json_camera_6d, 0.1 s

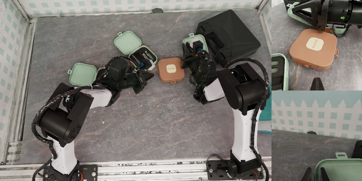R 215 -193 946, -29 -87 39, 96 -28 9, 14. L 63 -61 909, 83 -21 52, 43 83 -35, 0. Camera 880, -2 -37 -93
{"right": {"position": [0.215, -0.193, 0.946], "rotation": [-0.031, -0.401, -0.916, 0.957, -0.276, 0.088], "gripper": 0.014}, "left": {"position": [0.063, -0.061, 0.909], "rotation": [0.360, -0.514, -0.779, 0.435, 0.831, -0.347], "gripper": 0.000}}

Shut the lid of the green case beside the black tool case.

{"right": {"position": [0.215, -0.193, 0.948], "rotation": [-0.032, -0.405, -0.914, 0.957, -0.276, 0.089], "gripper": 0.035}, "left": {"position": [0.063, -0.060, 0.910], "rotation": [0.361, -0.514, -0.778, 0.435, 0.831, -0.347], "gripper": 0.000}}
